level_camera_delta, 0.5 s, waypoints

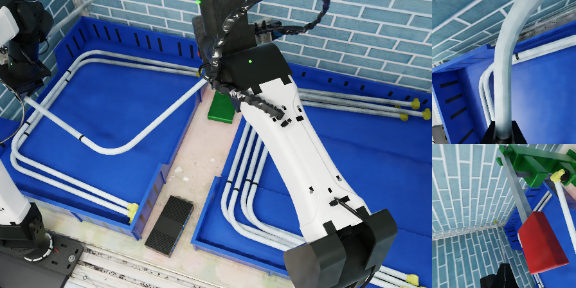R -17 421 505, -19 46 87, 18 88 -43, 0. L -489 622 529, -45 89 -9, 54 35 77, 13. Camera 800, -1 85 52, 100 1 0

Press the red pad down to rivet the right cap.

R500500500500500500500 L501494499500500499487
